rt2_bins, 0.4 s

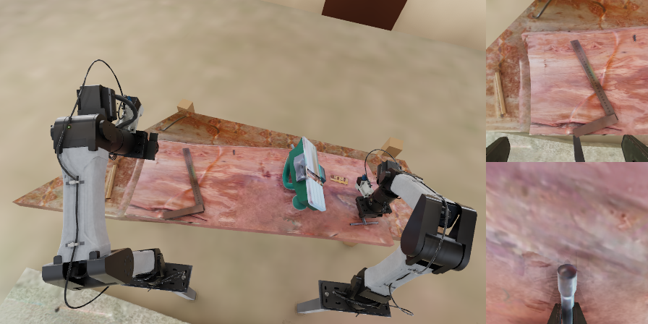R 271 -373 15, -5 1 -100, 18 -98 -2, 10. L 277 356 312, 51 0 -86, -1 -100 -1, 92. Camera -98 45 872, 54 4 -84, 10 -99 2

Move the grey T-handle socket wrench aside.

0 146 40 139 128 126 129 255 128 128 128 128 128 128 0
